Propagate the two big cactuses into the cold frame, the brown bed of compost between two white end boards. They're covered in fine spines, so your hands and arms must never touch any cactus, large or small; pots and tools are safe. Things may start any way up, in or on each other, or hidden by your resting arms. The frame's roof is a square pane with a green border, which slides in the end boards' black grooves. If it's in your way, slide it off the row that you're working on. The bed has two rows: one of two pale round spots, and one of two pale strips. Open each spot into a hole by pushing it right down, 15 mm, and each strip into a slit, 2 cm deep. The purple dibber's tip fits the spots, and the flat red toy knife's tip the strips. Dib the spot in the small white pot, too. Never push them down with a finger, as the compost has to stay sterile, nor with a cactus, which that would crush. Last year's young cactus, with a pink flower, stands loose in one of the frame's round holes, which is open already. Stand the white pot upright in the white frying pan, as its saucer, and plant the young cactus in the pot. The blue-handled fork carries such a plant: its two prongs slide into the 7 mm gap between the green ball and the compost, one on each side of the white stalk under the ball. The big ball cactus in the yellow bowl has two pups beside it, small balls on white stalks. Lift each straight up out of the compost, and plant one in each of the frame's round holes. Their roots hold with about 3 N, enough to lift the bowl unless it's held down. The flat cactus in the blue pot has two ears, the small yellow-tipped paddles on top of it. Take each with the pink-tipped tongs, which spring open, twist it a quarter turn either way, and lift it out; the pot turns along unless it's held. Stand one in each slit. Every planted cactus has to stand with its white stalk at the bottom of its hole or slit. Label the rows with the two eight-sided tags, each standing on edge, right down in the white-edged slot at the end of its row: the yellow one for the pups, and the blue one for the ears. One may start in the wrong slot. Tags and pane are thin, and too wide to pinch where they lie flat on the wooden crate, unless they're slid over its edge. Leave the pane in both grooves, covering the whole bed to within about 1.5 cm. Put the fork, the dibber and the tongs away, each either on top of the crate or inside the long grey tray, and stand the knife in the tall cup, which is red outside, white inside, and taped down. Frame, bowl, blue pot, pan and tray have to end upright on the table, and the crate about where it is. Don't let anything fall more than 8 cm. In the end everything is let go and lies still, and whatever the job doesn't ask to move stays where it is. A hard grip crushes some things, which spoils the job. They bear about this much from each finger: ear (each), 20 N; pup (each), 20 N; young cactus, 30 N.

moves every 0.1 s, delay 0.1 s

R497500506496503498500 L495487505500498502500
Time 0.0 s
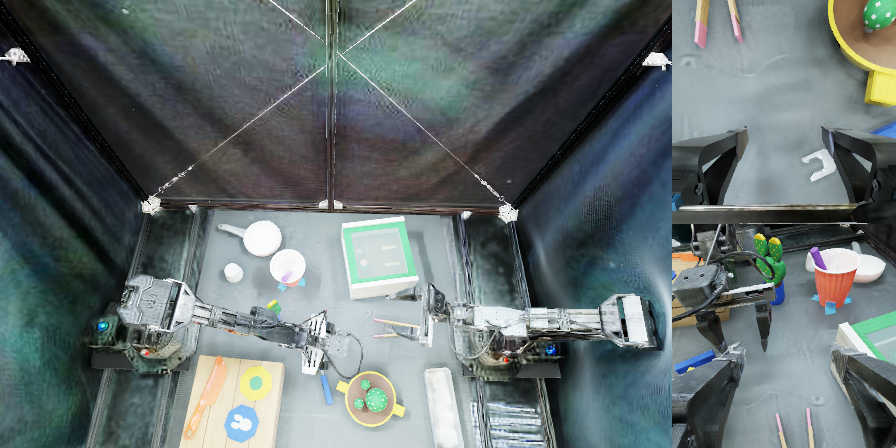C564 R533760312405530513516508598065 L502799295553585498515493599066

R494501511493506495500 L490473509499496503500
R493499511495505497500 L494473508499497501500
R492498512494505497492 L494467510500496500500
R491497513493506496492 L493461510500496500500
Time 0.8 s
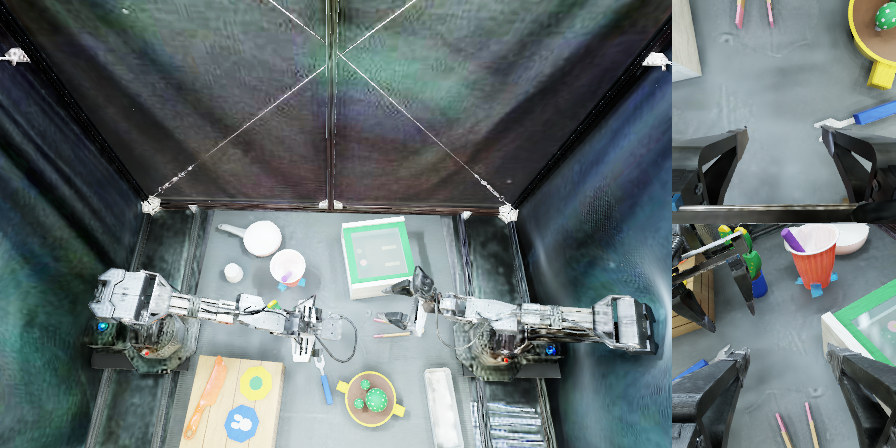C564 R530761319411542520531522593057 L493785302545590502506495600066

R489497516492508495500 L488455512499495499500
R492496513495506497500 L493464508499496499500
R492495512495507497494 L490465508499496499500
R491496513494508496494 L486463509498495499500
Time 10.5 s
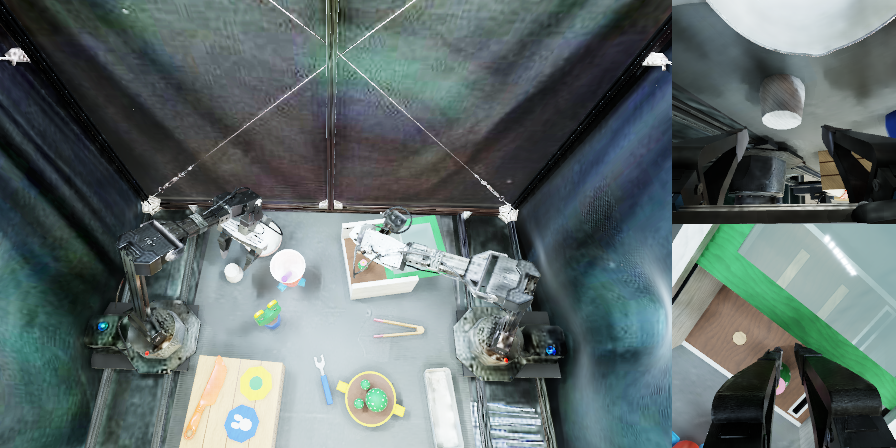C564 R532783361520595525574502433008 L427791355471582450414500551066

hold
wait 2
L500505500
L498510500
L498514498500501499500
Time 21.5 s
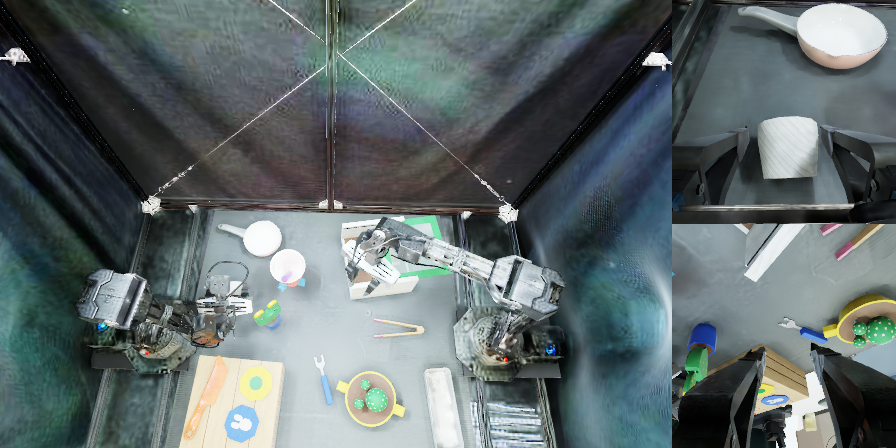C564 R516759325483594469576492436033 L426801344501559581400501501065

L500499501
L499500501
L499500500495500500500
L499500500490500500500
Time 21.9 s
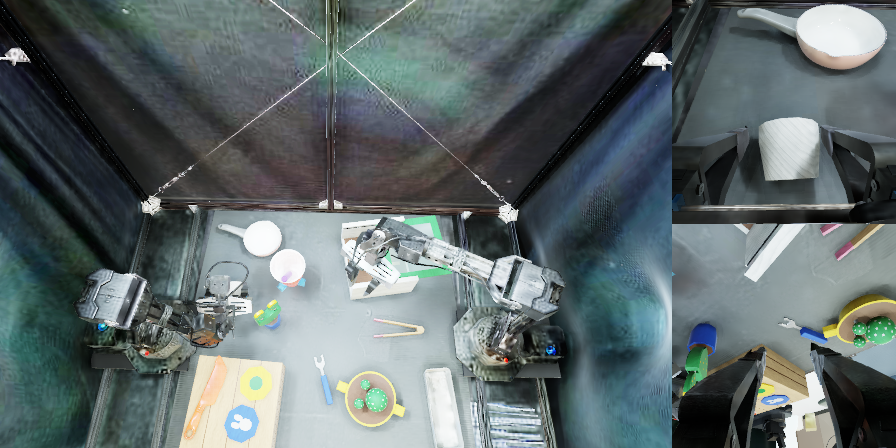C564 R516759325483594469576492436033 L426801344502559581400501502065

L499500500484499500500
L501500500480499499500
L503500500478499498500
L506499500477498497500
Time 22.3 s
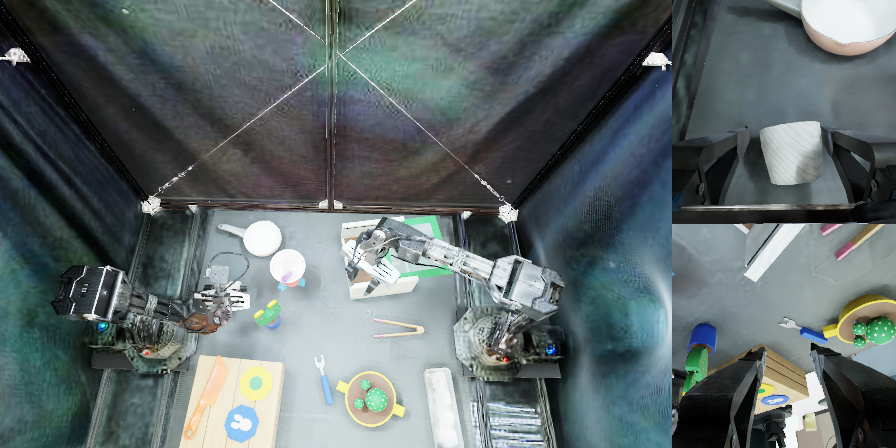C564 R516759325483594469576492436033 L424801344500574568400498503065

L508498500478498497500
L509497500478498496500
L510496500478498495500
L510496501478497495500
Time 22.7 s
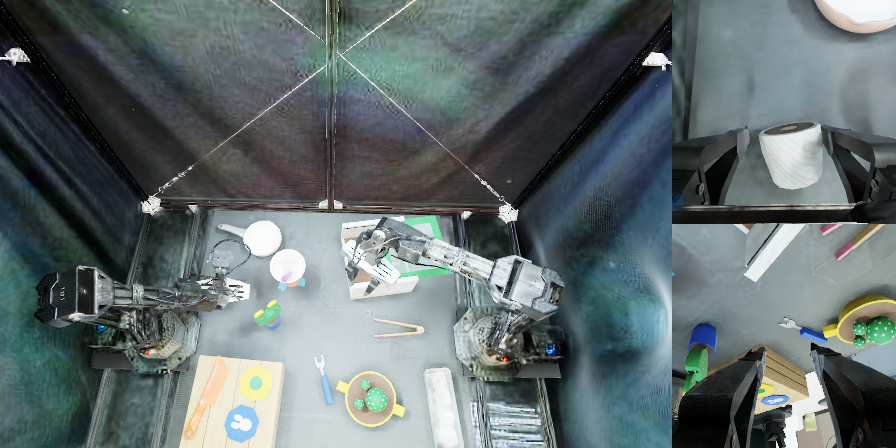C564 R516759325483594469576492436033 L423802343498590544400497504065

L511495502478497495500
L511495503478497496500
L510495503479497496500
L510495503479497497500
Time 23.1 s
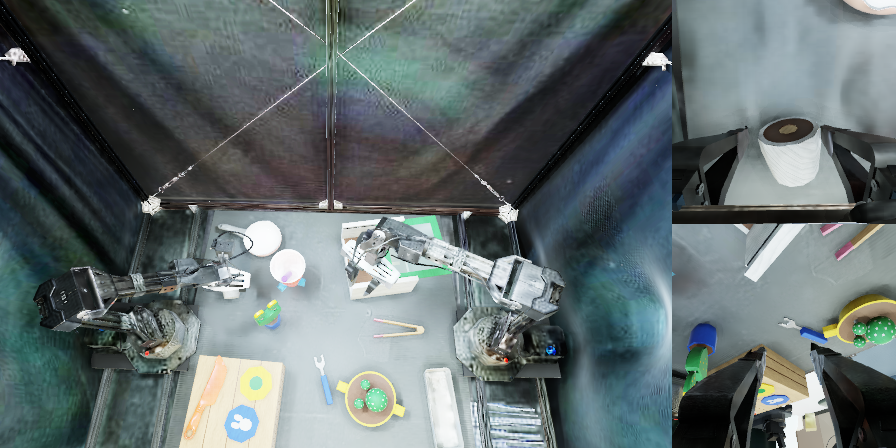C564 R516759325483594469576492436033 L424803342499598517400498504065

L510495504479497497500
L510495504479497497500
L509495505479497497500
L509495506479497497500
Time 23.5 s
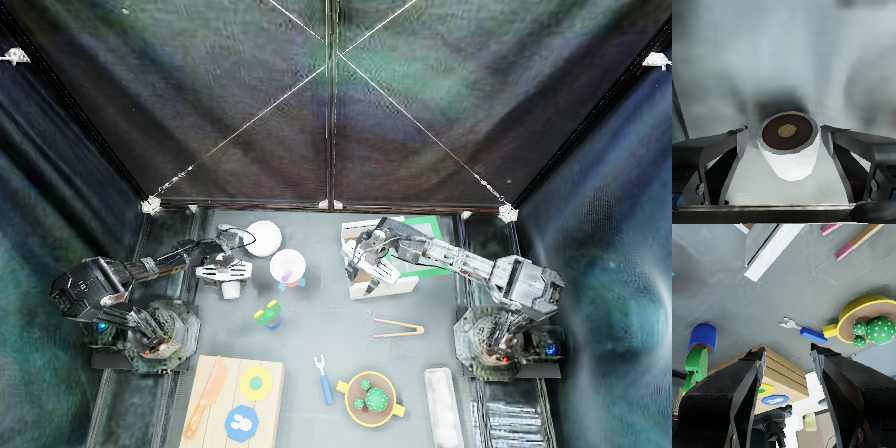C564 R516759325483594469576492436033 L424803341498599489400498503065

L509495506480498498500
L508495506480498498500
L508495506480498498500
L507495507480498498500
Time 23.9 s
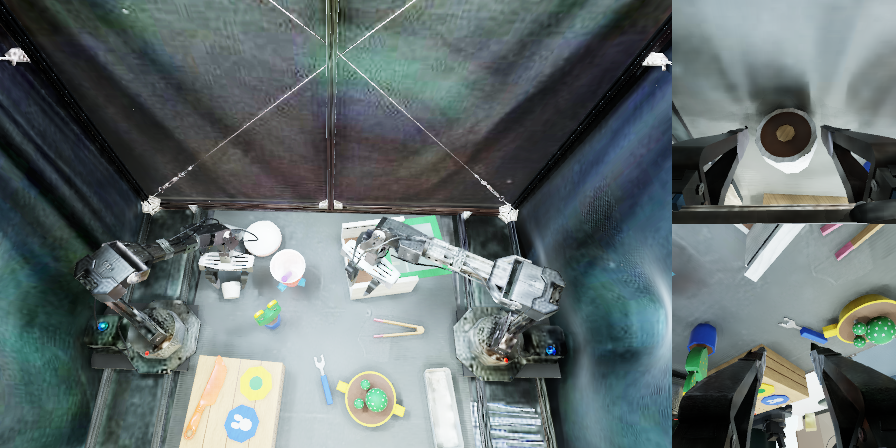C564 R516759325483594469576492436033 L424802340498592462400498502065

L507495508484498498500
L507496507487498498500
L507496507494499498500
L507496507499499497500
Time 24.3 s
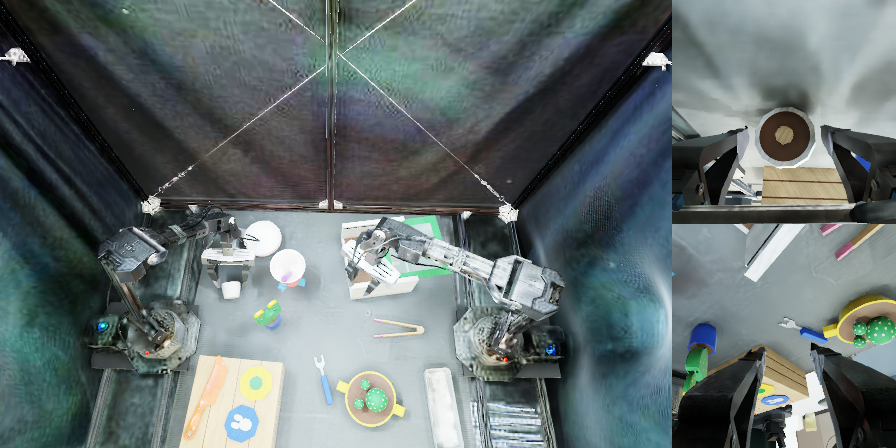C564 R516759325483594469576492436033 L424802340498582443400498502065

L507497508501499497500
L506497508502499497500
L505497508502499498500
L505497508503499498500
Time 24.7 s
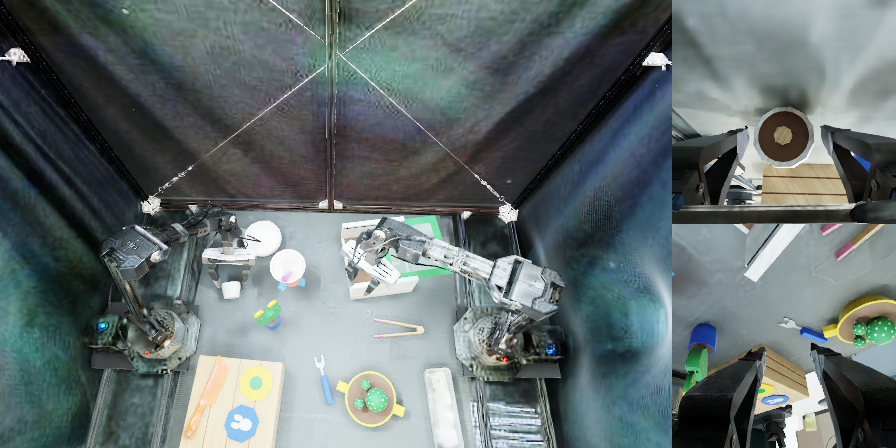C564 R516759325483594469576492436033 L425802340498581441400499502065

L505497506502499498500
L503498504
L502498502
L501498502
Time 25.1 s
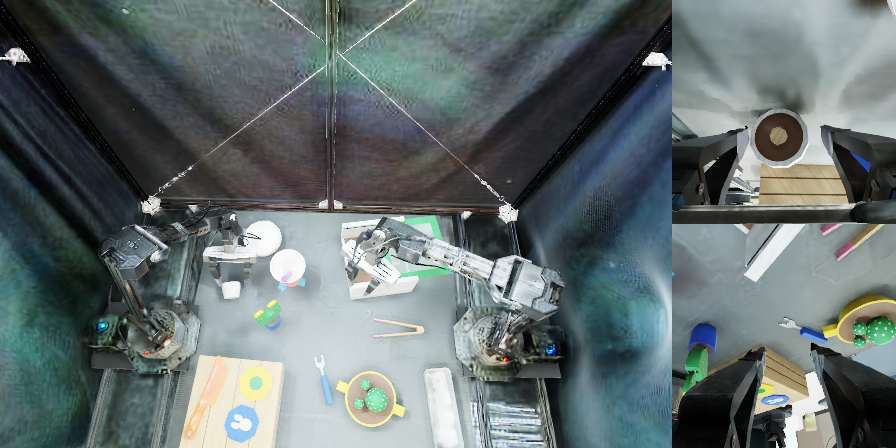C564 R516759325483594469576492436033 L426801341499581442400500501065

hold
hold
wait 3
L499500498500496500500
L499499496500491500500
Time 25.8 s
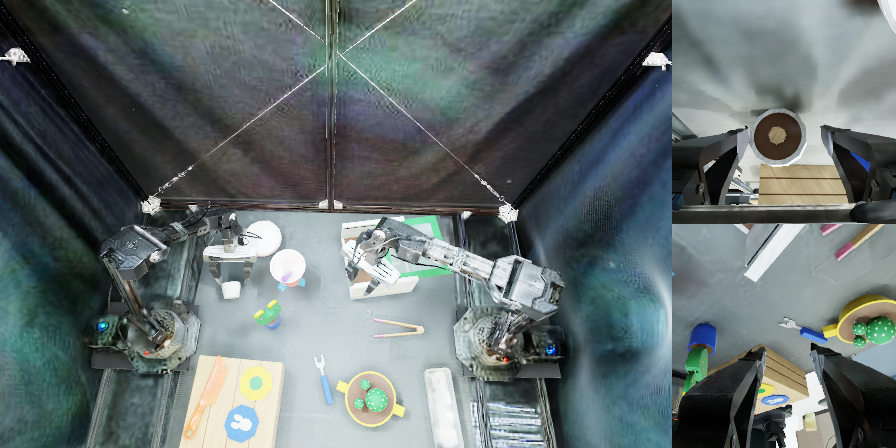C564 R516759325483594469576492436033 L426801342500582443400501500065

L498499495500488500500
L496499492499488501500
L497500493499492501500
L497501494498496501500
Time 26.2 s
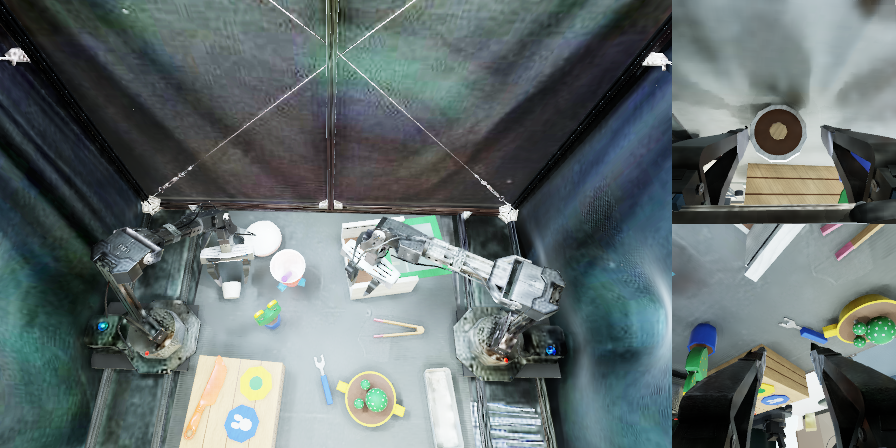C564 R516759325483594469576492436033 L426800342507583444401502489065

L498502495
L498502495
L497502494
L497503495
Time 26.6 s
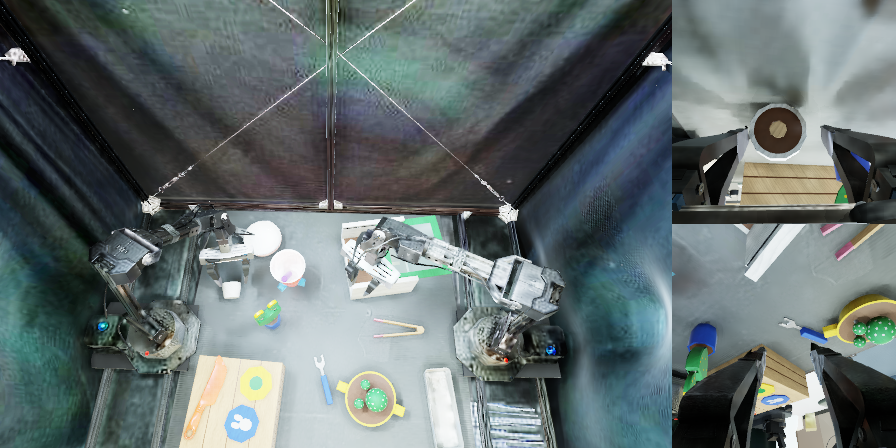C564 R516759325483594469576492436033 L426800342509583444401502486065

L498502496
L498502497
L499501499
hold
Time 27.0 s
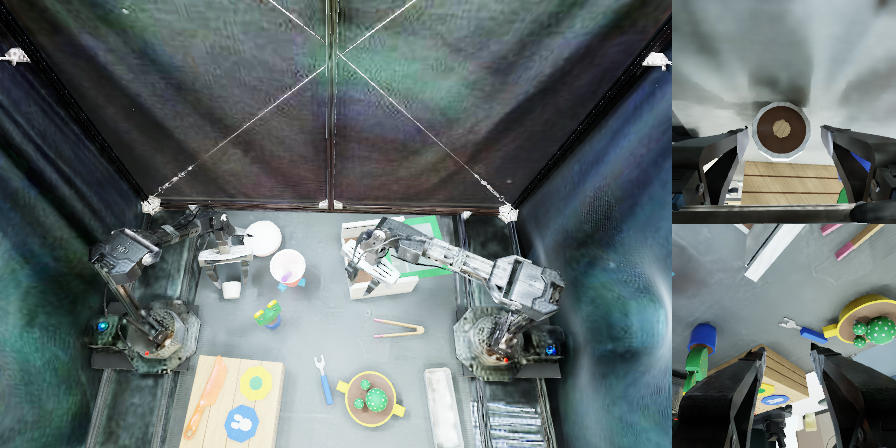C564 R516759325483594469576492436033 L426800341509582443401501486065

hold
hold
L500501499500500500473
L500500499500500500473
L500500500500501500485
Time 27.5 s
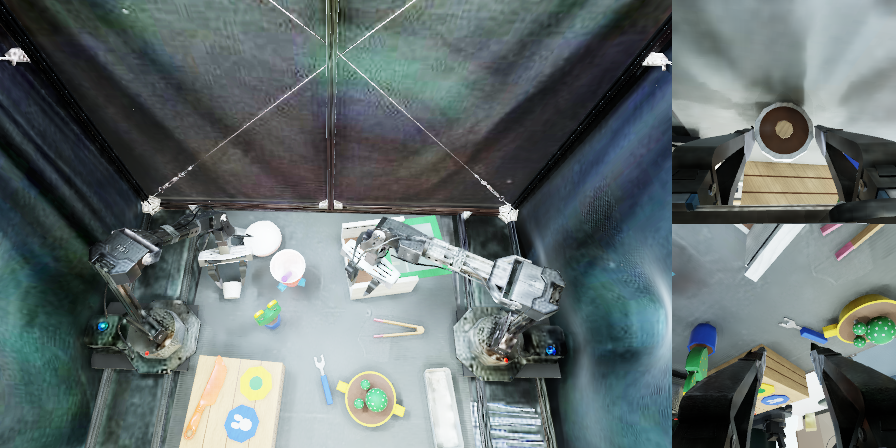C564 R516759325483594469576492436033 L426800341509582443401501486053

L500500500500500500486
L500500500500500500486
L500500500500500500486
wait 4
L501487500
L500474499
L509461503506503498490
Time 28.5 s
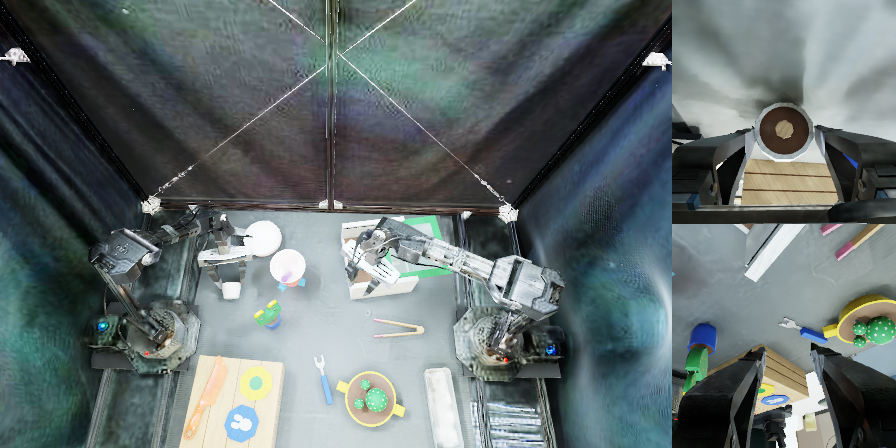C564 R516759325483594469576492436033 L425799340508581442401500486052

L519455507511506496490
L529456508516510494490
L534459508519511493490
L536459508521512492490
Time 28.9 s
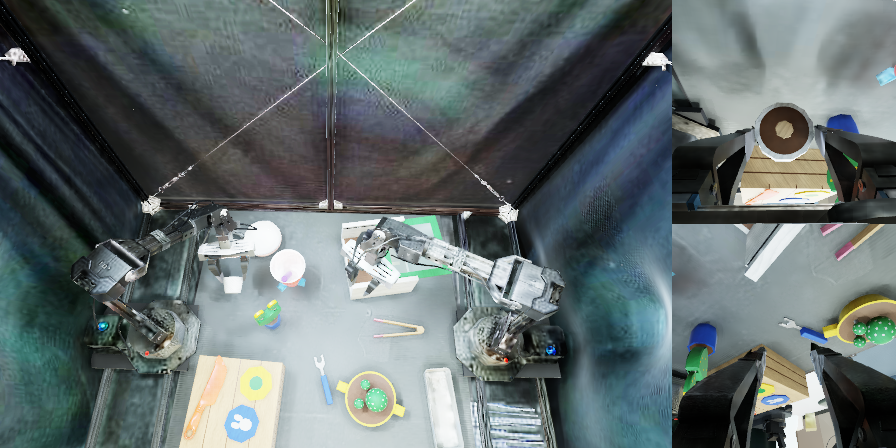C564 R516759325483594469576492436033 L431786341507587451400504492052

L536458509521511491490
L535458508521511491490
L535457509522511491490
L536457507522511491490
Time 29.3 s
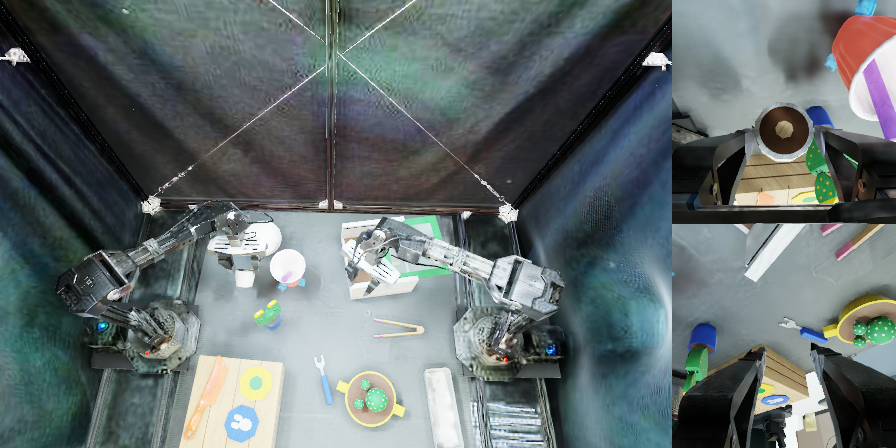C564 R516759325483594469576492436033 L441773343508595471401511507052

L538457505521511490490
L541458501521512489490
L543460499521512489490
L544465495520511489490
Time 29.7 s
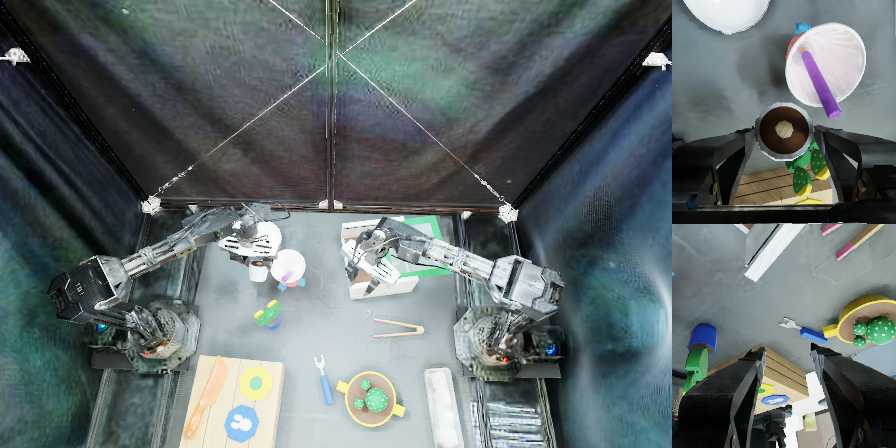C564 R516759325483594469576492436033 L451763343513599490403515521052

L543470492518511490490
L534477494514509492490
L535484490513508492490
L538491487514508492490
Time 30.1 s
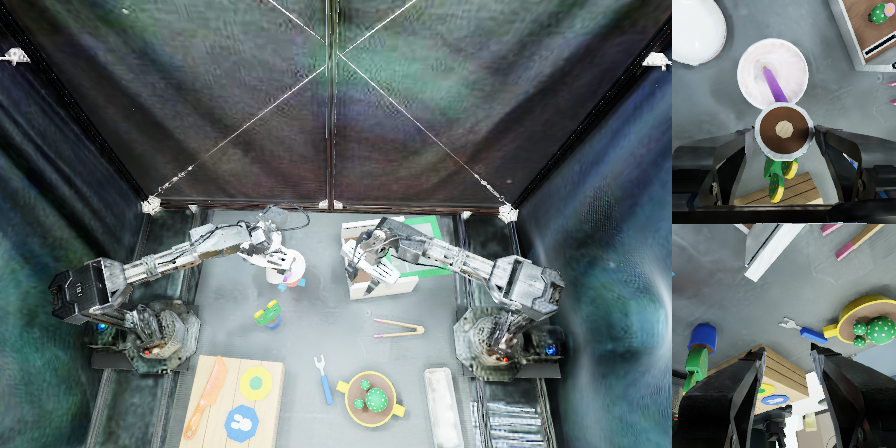C564 R516759325483594469576492436033 L465755340522597508409517538052

L538492485514509492490
L538497482513510493490
L537502481512510493490
L538504479512510493490
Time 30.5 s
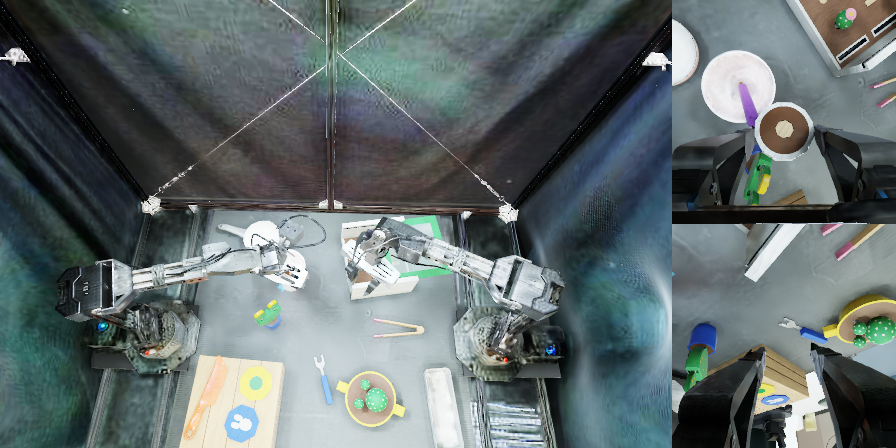C564 R516759325483594469576492436033 L476757334528594519414516548052

L527502485509507494490
L524505484508507495490
L525510482509508495490
L529514476510510495490
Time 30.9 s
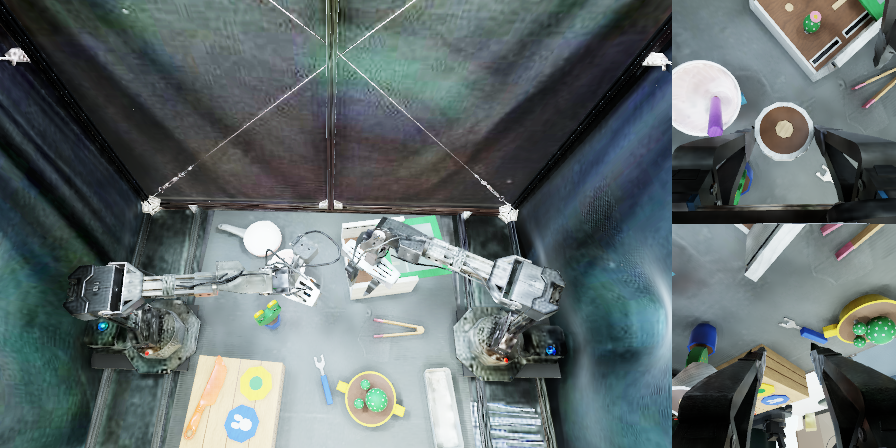C564 R516759325483594469576492436033 L485760328535590526419515556052

L521509480508508496490
L521510482508508496490
L522514482509509495490
L526518476509510495490
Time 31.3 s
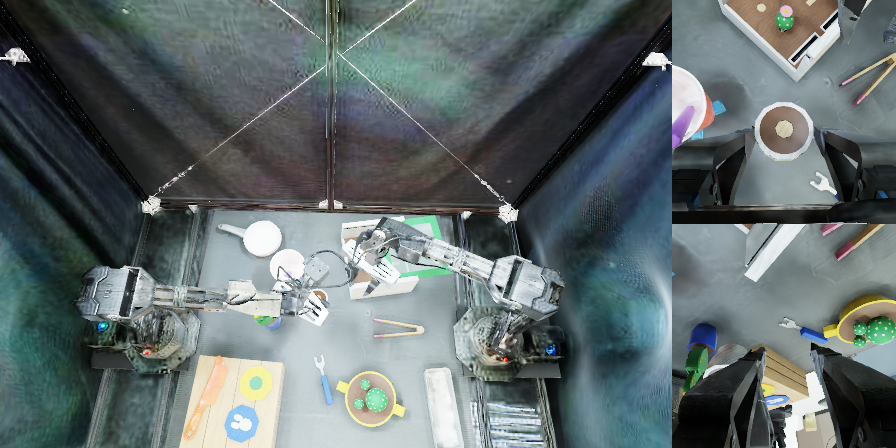C564 R516759325483594469576492436033 L492766322540586531424512564052

L520510480507508496490
L519511481507509496490
L521515481508509495490
L524521477509511494490
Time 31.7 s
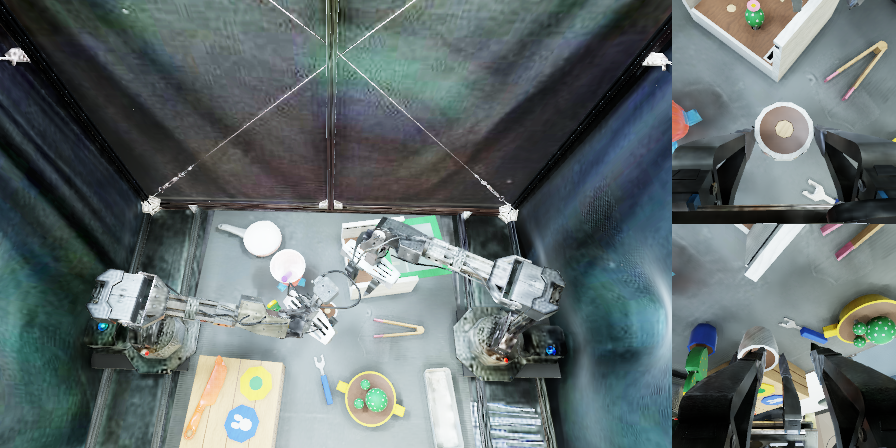C564 R516759325483594469576492436033 L498773315546582535430509571052

L519512480507509495490
L517513481506510496490
L517514483506510496490
L517516482506510496490
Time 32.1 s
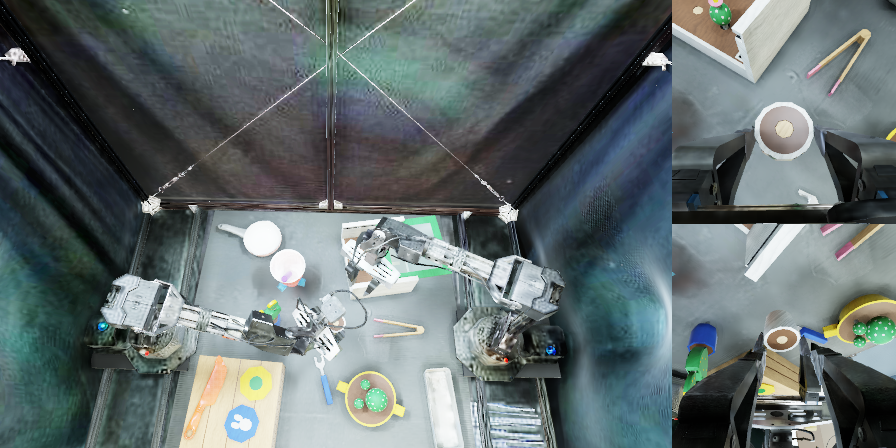C564 R516759325483594469576492436033 L504781309552578536438505578052

L516513482506509496490
L512507486504507496490
L510505489504506497490
L509502491503506497490
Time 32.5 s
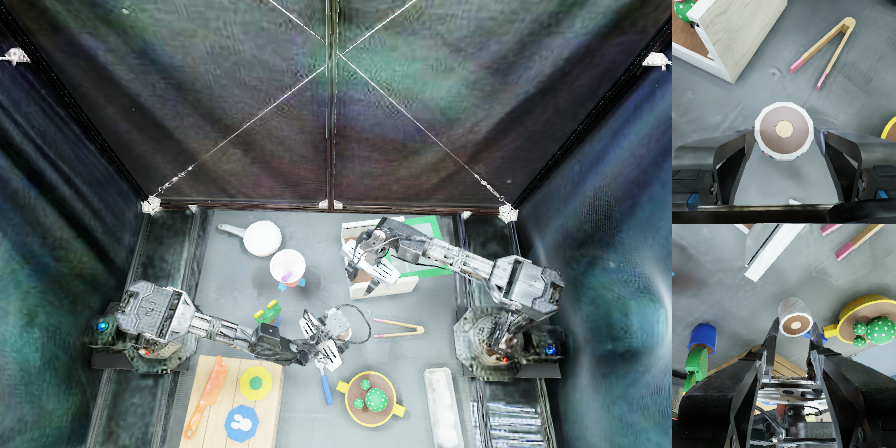C564 R516759325483594469576492436033 L508787305557574536444503583052

L508502491503505497490
L508501491502505497490
L507500491502505498490
L507499491502505498490
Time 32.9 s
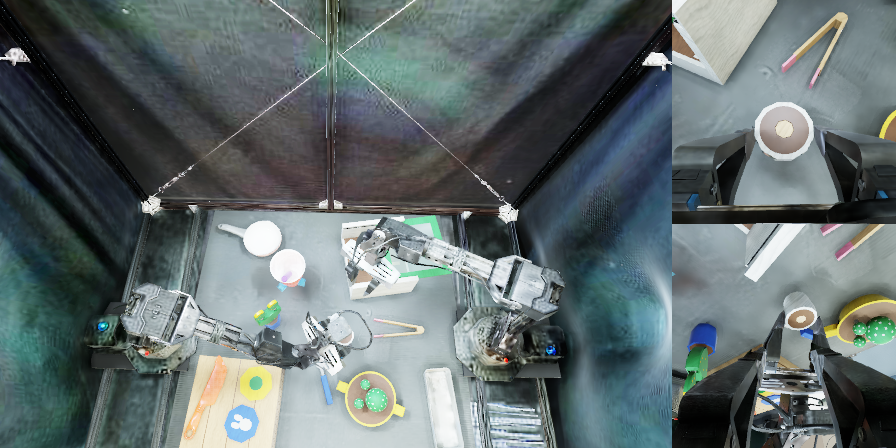C564 R516759325483594469576492436033 L509790303559573536447502585052

L507499491502504498490
L507498491502504497490
L506496493501503498490
L505494494501503498490
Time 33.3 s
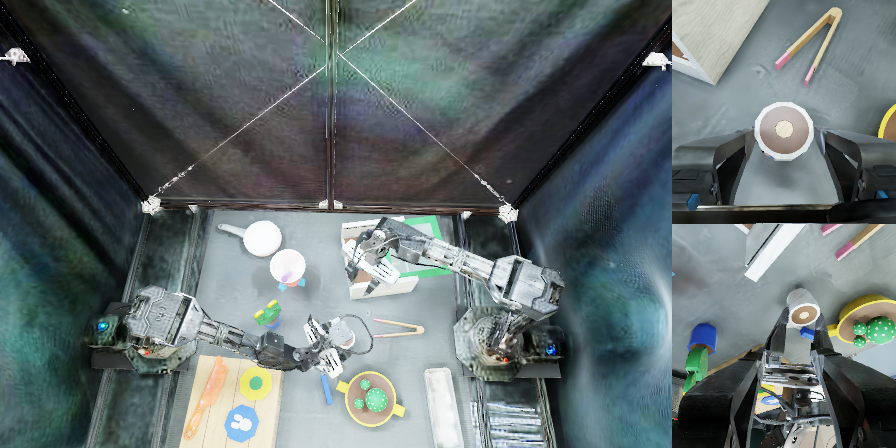C564 R516759325483594469576492436033 L510793301560572535449500586052

L504493496
L504493496
L504492495
L504492495
L503493496
L503494498
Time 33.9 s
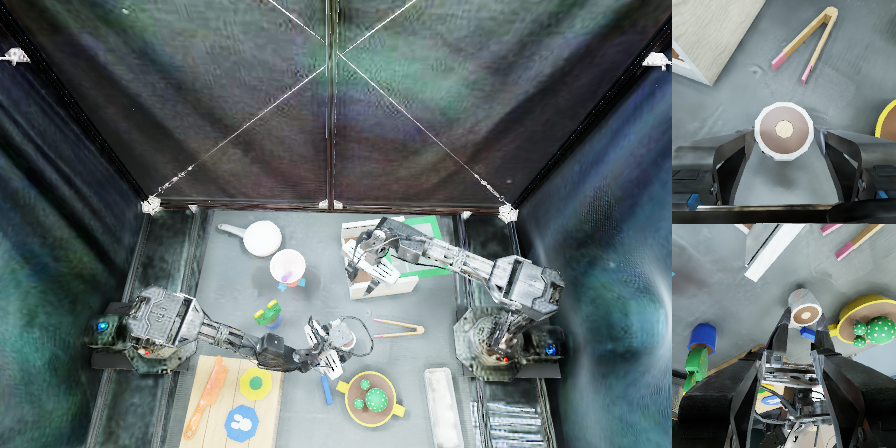C564 R516759325483594469576492436033 L511793301561571535451500587052

L503494498
L503494500
L503495499
L502494499
L502495500
L501497500
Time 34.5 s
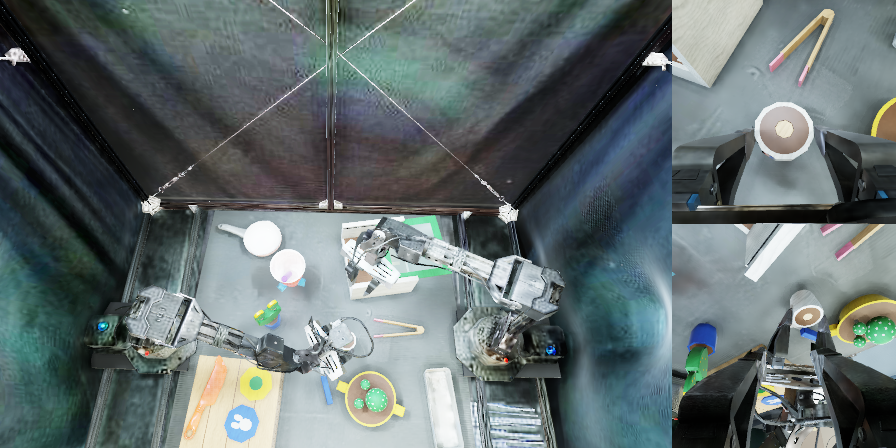C564 R516759325483594469576492436033 L511792300562571534451500587052

hold
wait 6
L499504500499499499490
L499509499
L498512499
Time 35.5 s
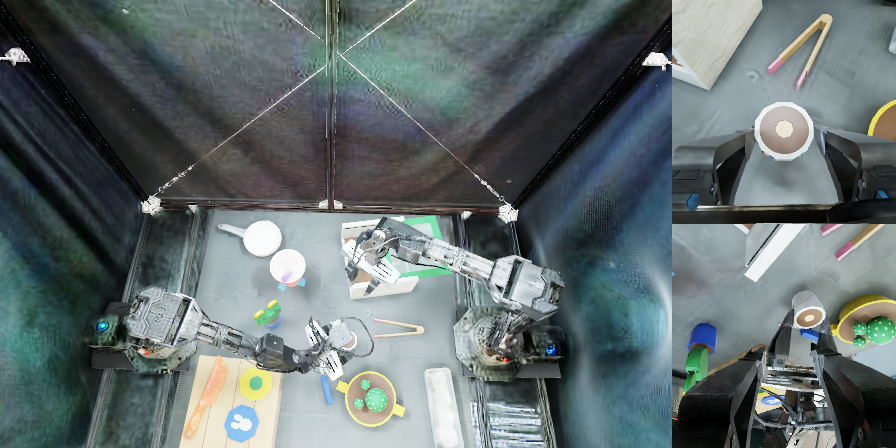C564 R516759325483594469576492436033 L512791300563570534451502587052

L495516500500501501490
L494520501
L493521501
L493522502501500503490
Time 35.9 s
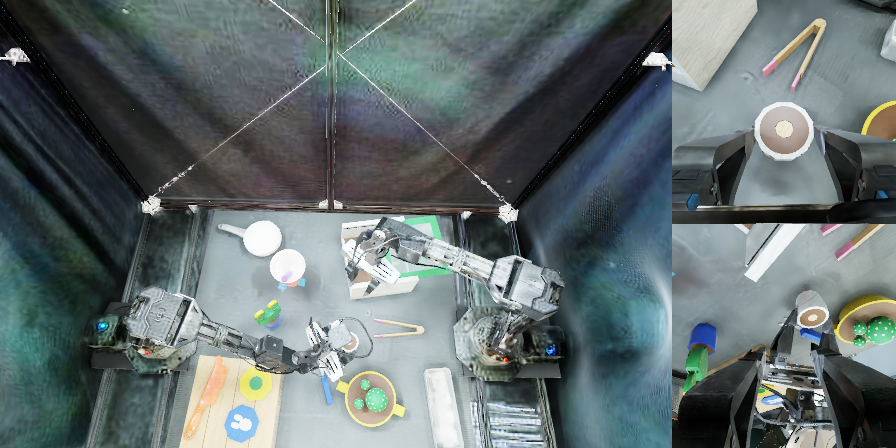C564 R516759325483594469576492436033 L513791299566568532452505587052

L493521503501499503490
L494518503501499503490
L493516503501500503490
L493514502501500503490
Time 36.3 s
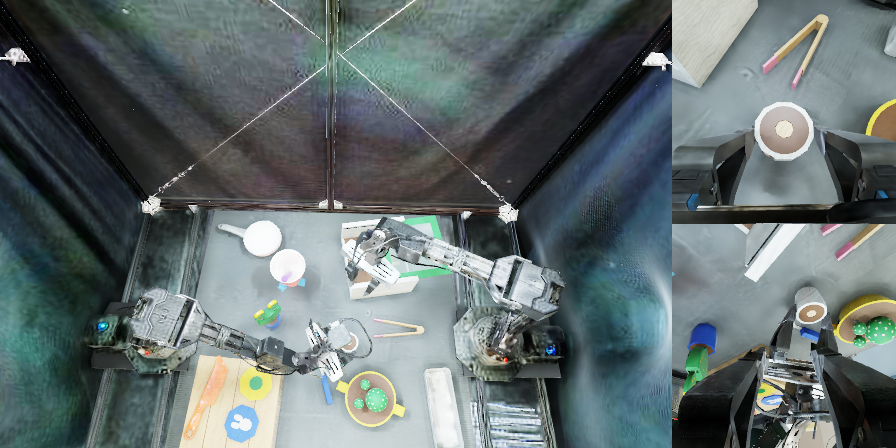C564 R516759325483594469576492436033 L513794299566568533451505587052

L493514502501500504490
L494513502501500504490
L494513502501499503490
L495510501
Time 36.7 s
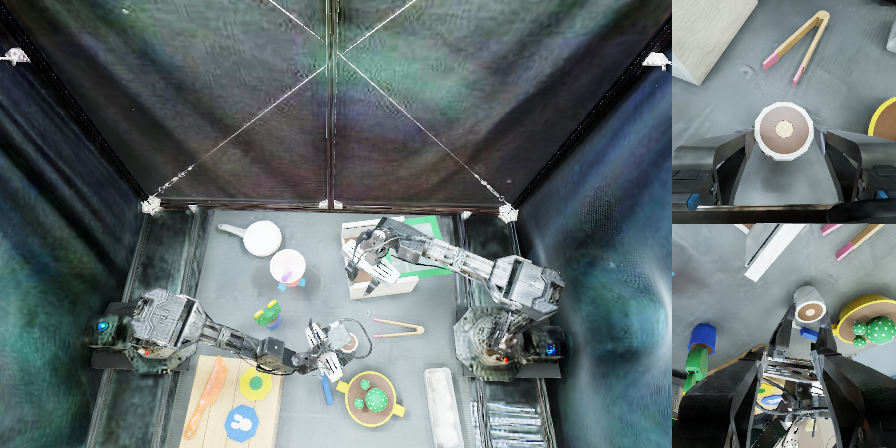C564 R516759325483594469576492436033 L512795299565569533451504587052

L496507501
L498503501
hold
hold
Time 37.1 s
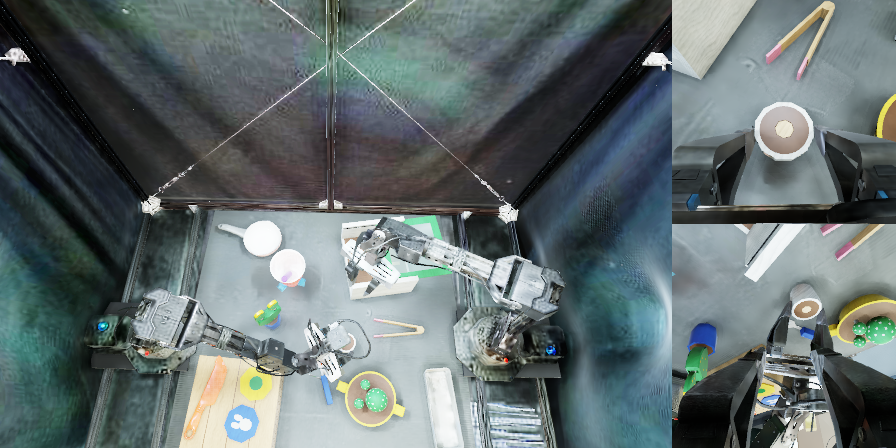C564 R516759325483594469576492436033 L511797300564569534451503587052

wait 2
L500500500500500500514
L500500500500500500514
L500500500500500500510
hold
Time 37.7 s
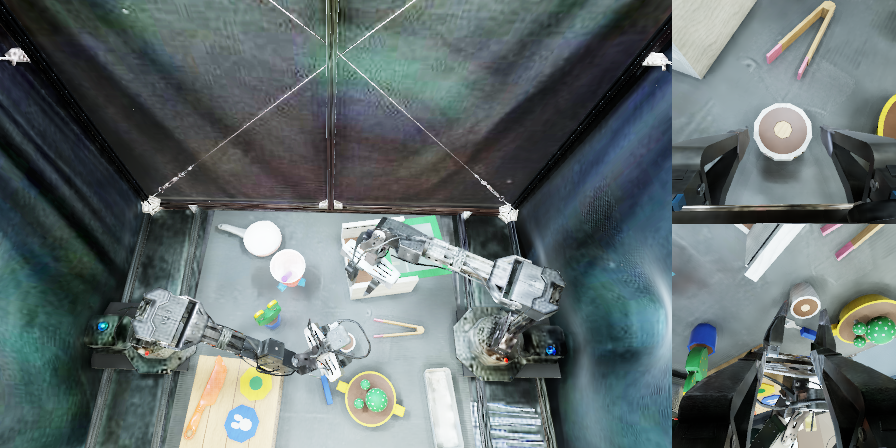C564 R516759325483594469576492436033 L511797300564569534451503587064

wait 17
L494489497
L489478494
R490501502503503501500 L483467492499500500500
R480502503505506503500 L480462490498500500500
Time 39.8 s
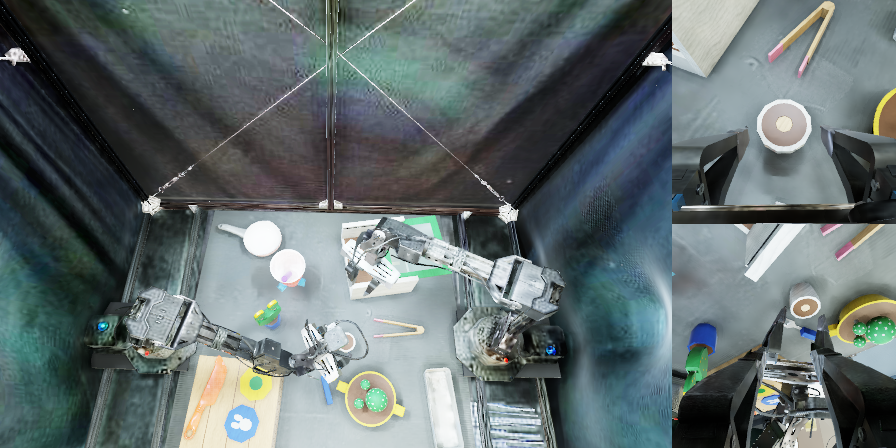C564 R516759326483594469576493435033 L508793298563570534451502587065

R479502502505506503500 L483471493
R474502501506506504500 L479476493496500501500
R468503503507507505500 L473477493495501503500
R464504504508508506500 L469474492494501503500
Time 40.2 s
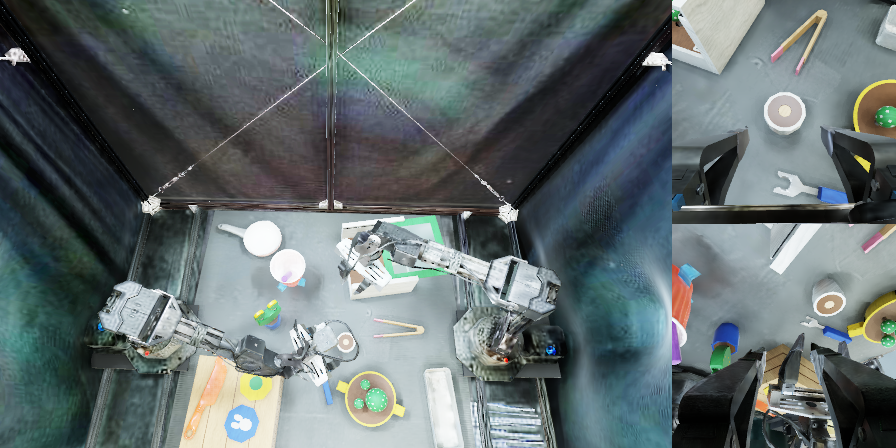C564 R509759328477595477570500429033 L501784296562572532451504587065

R475503502505505504500 L478482493496501502500
R474503502505505505500 L478483493496501501500
R470503504506507506500 L472482492495502503500
R464503504508509507500 L468478491494503503500
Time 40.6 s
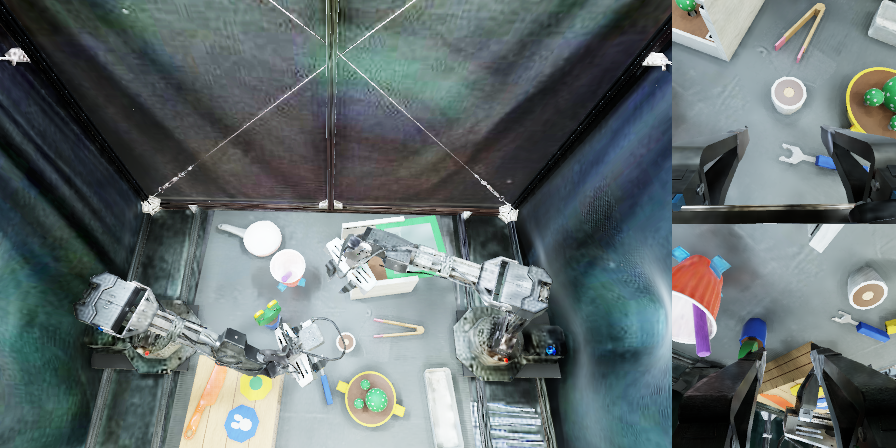C564 R500761329470594486563509423033 L492777293560575527452507588065

R474501501506505505500 L478485494496502502500
R474502501506505505500 L477487494496501502500
R470502505506507506500 L472485494495502503500
R465503505507508507500 L467481493494503503500
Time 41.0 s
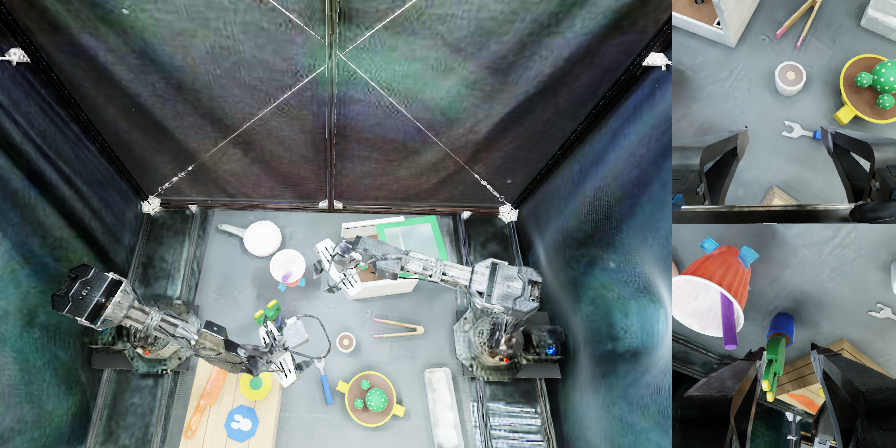C564 R492762331465593495556517419033 L484771291559577523453510588065

R474502501505505505500 L478487494495502502500
R475501501506505506500 L477489495495502503500
R471501504507506507500 L472487494494503503500
R465502504508507508500 L466482494494503503500
